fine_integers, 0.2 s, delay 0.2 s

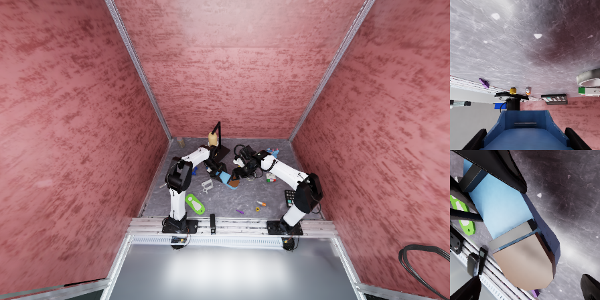R 249 -34 152, -7 47 -88, 43 -78 -46, 88. L 276 57 107, -36 -62 -70, 87 -50 -1, 68. Camera -130 52 873, 64 0 -77, 1 -100 1
24925,-3355,15185,-25730,-6039,-550,8756,27610,5677,10750,22405,13002,-9457,6775

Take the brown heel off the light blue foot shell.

24416,-3186,15668,-25416,-10702,-4294,8780,27794,5597,10775,22482,12869,-9333,2707
